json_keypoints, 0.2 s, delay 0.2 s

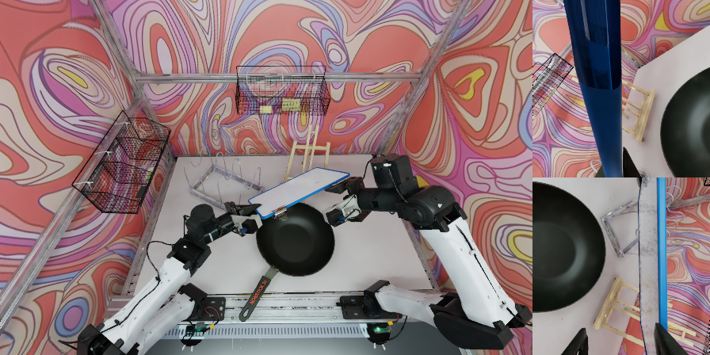R 223 -132 362, 46 59 -67, 61 34 72, 51. L 239 85 290, 55 -83 -9, -57 -30 -76, 6. Camera -122 58 884, 63 0 -78, -1 -100 0
{"right": {"points": [168.0, -202.6, 441.8, 201.6, -144.4, 336.3, 244.4, -120.1, 387.1]}, "left": {"points": [172.4, 184.7, 300.9, 231.3, 81.5, 279.8, 246.0, 89.0, 299.3]}}

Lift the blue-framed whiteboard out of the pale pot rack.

{"right": {"points": [171.2, -201.0, 446.9, 209.7, -141.0, 344.2, 249.9, -117.8, 396.9]}, "left": {"points": [173.3, 184.7, 293.8, 232.8, 82.9, 269.8, 244.7, 88.2, 285.0]}}
